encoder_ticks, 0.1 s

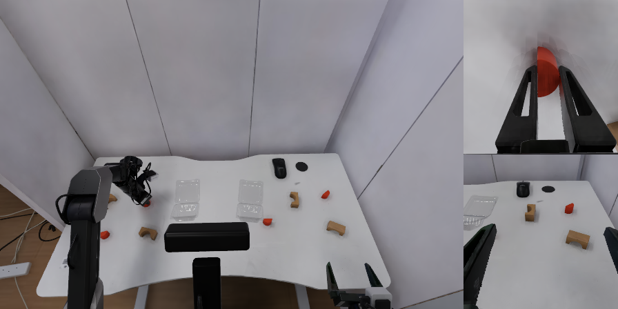R joints -1 0 -2 -1 0 0, 130 -335 241, 100 -2 -9, -2 -100 -2, 92. L joints 1 137 -99 37 -7 37, 450 319 30, 13 -11 -98, -60 -80 1, 17. Camera -46 -36 891, 66 0 -75, 0 -100 0
2035,2048,2028,2038,2048,2049,92,2058,3608,920,2473,1971,2474,17

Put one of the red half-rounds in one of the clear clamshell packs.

2035,2048,2028,2038,2048,2049,92,2060,3584,880,2538,1971,2475,10
